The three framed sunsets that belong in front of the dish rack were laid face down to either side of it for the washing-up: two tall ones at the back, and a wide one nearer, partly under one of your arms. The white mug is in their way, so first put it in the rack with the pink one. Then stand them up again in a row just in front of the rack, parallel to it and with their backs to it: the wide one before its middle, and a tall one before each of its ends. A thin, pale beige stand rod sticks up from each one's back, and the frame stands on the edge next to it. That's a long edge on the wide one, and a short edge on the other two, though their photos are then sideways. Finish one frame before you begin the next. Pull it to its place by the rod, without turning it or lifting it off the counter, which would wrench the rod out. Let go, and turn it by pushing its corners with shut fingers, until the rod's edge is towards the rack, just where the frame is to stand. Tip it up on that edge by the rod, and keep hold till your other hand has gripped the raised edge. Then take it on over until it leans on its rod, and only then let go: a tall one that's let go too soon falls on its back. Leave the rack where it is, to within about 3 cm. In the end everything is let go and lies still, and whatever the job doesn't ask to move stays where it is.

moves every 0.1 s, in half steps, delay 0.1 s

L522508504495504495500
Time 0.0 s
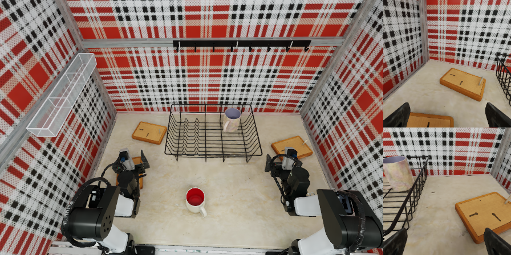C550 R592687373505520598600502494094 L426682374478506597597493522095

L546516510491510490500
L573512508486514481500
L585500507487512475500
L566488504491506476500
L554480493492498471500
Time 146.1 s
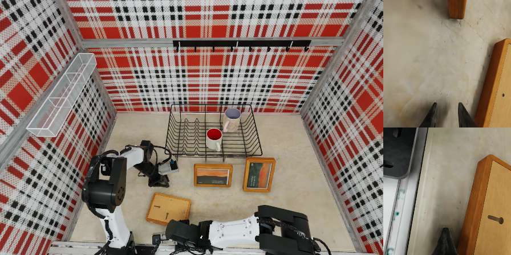C550 R471716298443579523492467594000 L467716350553584486513475404027

L511504466484498488500
L510502470484498488500
L509500479487500491500
L508500483490500493500
L506500484490500495500
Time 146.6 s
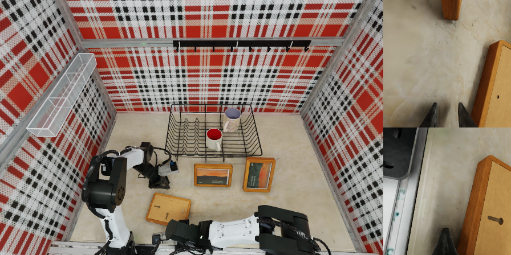C550 R471716298443579523492467594000 L468716348555582483513472405027

L506500484490500495500
L506500484490500495500
L506500484490500495500
L506500484490500495500
L506500484490500495500
L504500486492500494500
L504500491495500495500
L501498496
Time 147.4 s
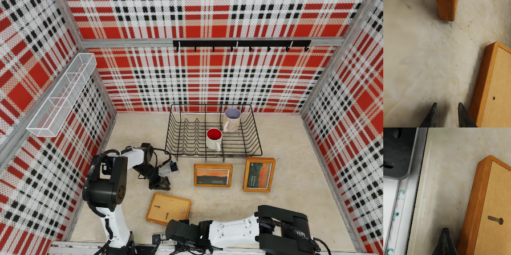C550 R471716298443579523492467594000 L469716347557580481513468406027

hold
hold
hold
hold
R503496503501500504500 L491502490501502502472
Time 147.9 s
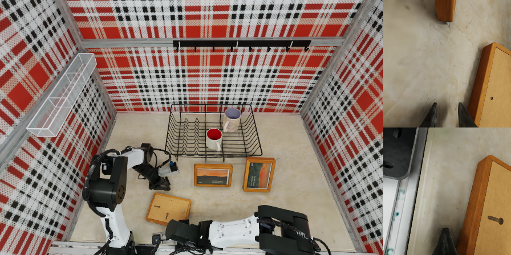C550 R471716298443579523492467594000 L469716346557579480513467406027

R504494505502500508500 L482502482502504501472
R516494512502500506500 L466502468501504502491
R530494516 L452502457499504504500
R546496524500498500500 L446496457503506503500
R556496530502496499500 L445492460507508502500
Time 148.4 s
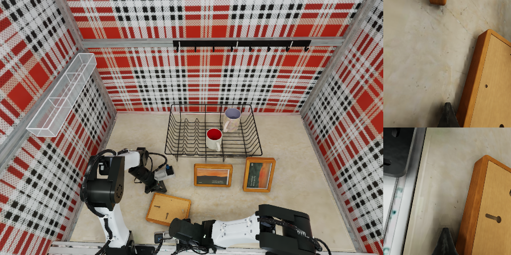C550 R472716299439576522493467594000 L464718342558578478513464407000

R559496533502496501500 L445492460507510502500
R558496535504494501500 L446494455505512503500
R554496537504494501500 L448496450504512501500
R551496540504494501500 L451496445502512501500
R544496544504494501500 L460494439502512501500
